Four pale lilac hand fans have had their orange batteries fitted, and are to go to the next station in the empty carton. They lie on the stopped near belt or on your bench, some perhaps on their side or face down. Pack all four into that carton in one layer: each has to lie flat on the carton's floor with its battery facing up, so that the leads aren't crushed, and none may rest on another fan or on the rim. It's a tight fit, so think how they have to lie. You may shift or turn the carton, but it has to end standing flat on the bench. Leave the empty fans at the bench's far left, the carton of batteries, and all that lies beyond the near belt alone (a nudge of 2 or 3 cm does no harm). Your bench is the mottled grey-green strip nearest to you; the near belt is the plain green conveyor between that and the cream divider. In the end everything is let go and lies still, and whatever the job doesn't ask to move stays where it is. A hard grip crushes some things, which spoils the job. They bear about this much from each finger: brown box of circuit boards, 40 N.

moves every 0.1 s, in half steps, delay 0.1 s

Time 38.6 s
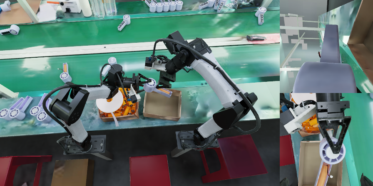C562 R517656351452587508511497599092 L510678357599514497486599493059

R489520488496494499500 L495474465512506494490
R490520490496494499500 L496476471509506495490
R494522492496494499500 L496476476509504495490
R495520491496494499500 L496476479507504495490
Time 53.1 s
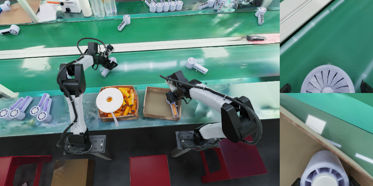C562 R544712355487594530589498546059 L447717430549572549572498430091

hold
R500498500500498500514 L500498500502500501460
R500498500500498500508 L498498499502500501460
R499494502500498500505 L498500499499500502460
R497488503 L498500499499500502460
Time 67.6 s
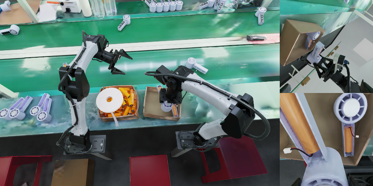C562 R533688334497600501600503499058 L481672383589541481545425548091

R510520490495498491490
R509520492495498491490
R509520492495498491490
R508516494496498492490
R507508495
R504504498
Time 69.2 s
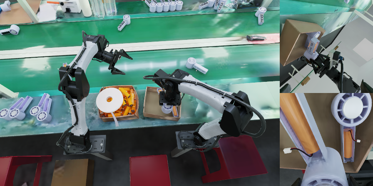C562 R533697334502600500600498500058 L481672383589541481545425549091

R500536503
R500536503
R500534503
R503532503500502500490
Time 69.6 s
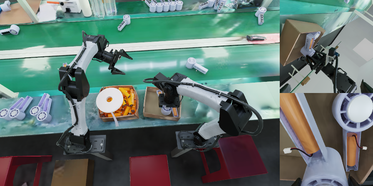C562 R534703334502600500600498500058 L481672383589541481545425549091

R507528501500516500490
R513524497500530500490
R515518497500542500490
R515514497502548501490
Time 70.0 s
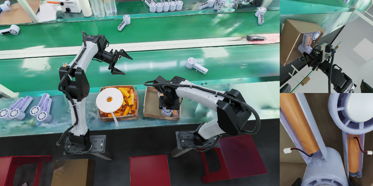C562 R535708332503600499600496491058 L481672383589541481545425549091

R509504502503536503490
R509502505505532504490
R509502505503530505490
R506500505503526505490
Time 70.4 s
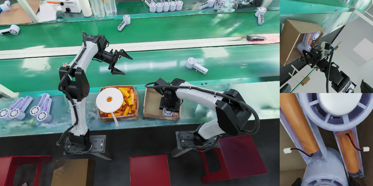C562 R536710331504600499597496476058 L481672383589541481545425549091

R506502505502518504490
R503504505502512504490
R503506505502508504490
R503506505502506504490
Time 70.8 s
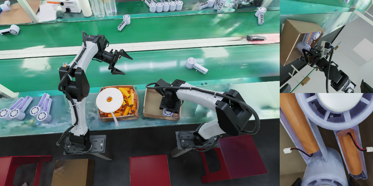C562 R537712331504600499596496471058 L481672383589541481545425549091

R502502507502506504490
R503502505502506504490
R503500505502506504490
R502500507500506503490
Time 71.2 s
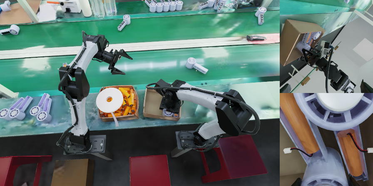C562 R537712331503600499596497471058 L481672383589541481545425549091

R502500507500506503490
R502500507500506503490
R502500507
R501500506
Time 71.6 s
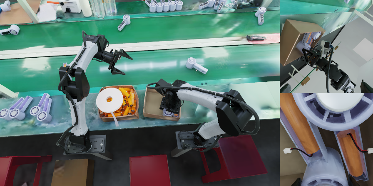C562 R537712331502600498595497470058 L481672383589541481545425549091

R501500506
R502500504
R502500504
R502500504
R502500504
R502500504
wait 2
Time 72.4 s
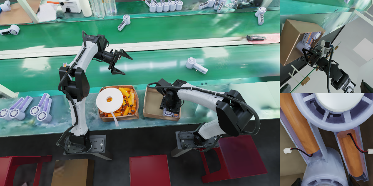C562 R537712331502600498595498469058 L481672383589541481545425549091

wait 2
R500500503503500500522
R500498503503500500522
R500494503501500498518
R498488490496496499500
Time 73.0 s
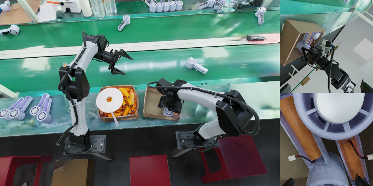C562 R537712334502600502594498467079 L481672383589541481545425549091

R492480491496496502500
R488470493495496503500
R483456496496494505500
R477444502498494509500
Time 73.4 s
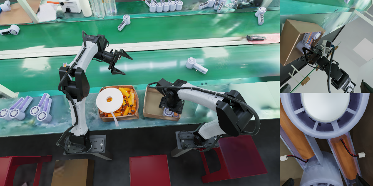C562 R539711333506600500594495467079 L481672383589541481545425549091

R477434502500494510500
R479428501500494510500
R485426516502492510500
R489428530504488508500
